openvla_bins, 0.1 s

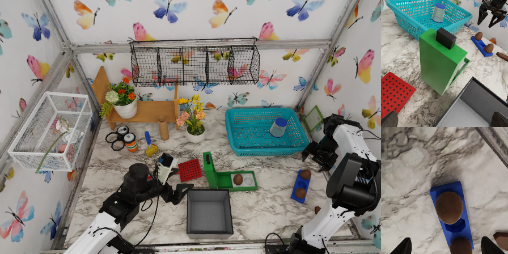R 508 155 884, 2 64 77, 69 54 -47, 65. L -29 181 744, 80 -13 58, 58 40 -71, 91. Camera 886, -1 -65 -76

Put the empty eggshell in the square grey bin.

128 128 128 128 128 128 182 128 128 128 128 128 128 254
